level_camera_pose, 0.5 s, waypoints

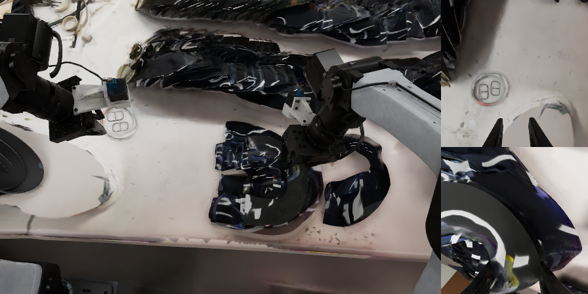R 162 665 264, -28 94 -18, 93 31 18, 51. L -218 595 314, 36 92 16, 20 9 -98, 30. Camera 723, 1 91 41, 100 -2 0
R540666316472594482593531518051 L445649328536592516520509402030

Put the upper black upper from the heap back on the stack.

R540666316472594482593531519048 L445649329536592515519508402030
